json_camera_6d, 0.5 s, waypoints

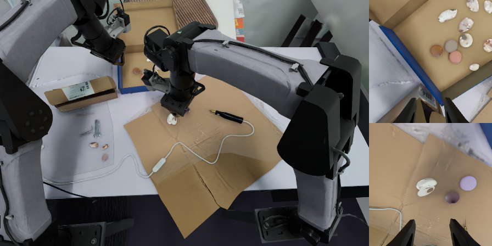R -17 -47 548, -8 38 92, 47 -80 37, 47. L -224 -208 584, 5 18 98, 89 45 -12, 38. Camera 564, 3 -43 -90
{"right": {"position": [-0.017, -0.047, 0.548], "rotation": [-0.878, -0.464, 0.117, 0.472, -0.800, 0.372], "gripper": 0.047}, "left": {"position": [-0.224, -0.208, 0.584], "rotation": [0.461, -0.877, 0.135, 0.886, 0.447, -0.121], "gripper": 0.038}}

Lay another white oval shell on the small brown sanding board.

{"right": {"position": [-0.032, -0.028, 0.574], "rotation": [-0.913, -0.383, 0.139, 0.406, -0.819, 0.405], "gripper": 0.048}, "left": {"position": [-0.245, -0.210, 0.544], "rotation": [0.489, -0.866, 0.108, 0.870, 0.475, -0.129], "gripper": 0.037}}
